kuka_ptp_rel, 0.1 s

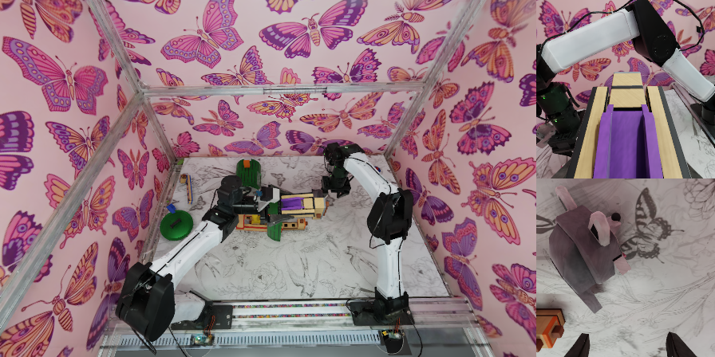R joints 15 127 121 -84 -1 17, 413 -193 113, -2 1 -100, -3 -100 -1, 55. L joints -27 77 53 17 64 21, 249 7 307, -2 -100 -5, -97 3 -24, 66. Camera -105 73 888, 62 0 -78, -2 -100 -1

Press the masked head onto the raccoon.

R: PTP_REL {A1 -0.03, A2 0.09, A3 0.15, A4 -0.06, A5 0.02, A6 0.00}
R: GRIP(55.3)
L: PTP_REL {A1 -0.02, A2 -0.04, A3 -0.05, A4 0.06, A5 0.01, A6 0.00}
L: GRIP(25.3)
